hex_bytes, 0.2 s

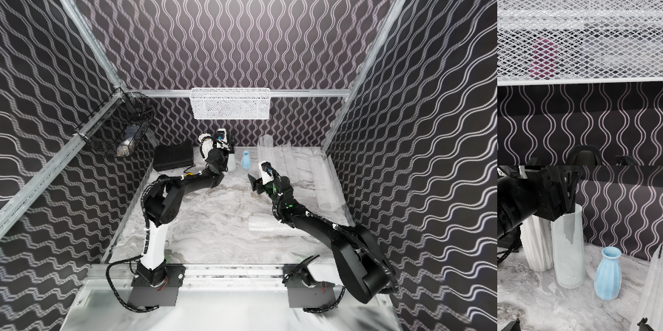R 39 590 431, -49 16 86, 87 1 50, 75. L -113 534 628, 9 -22 97, 100 0 -9, 54. Camera 800, 0 78 63, 100 0 0

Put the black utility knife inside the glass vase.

8008008008008008003098058107FC8017F47FA6B3
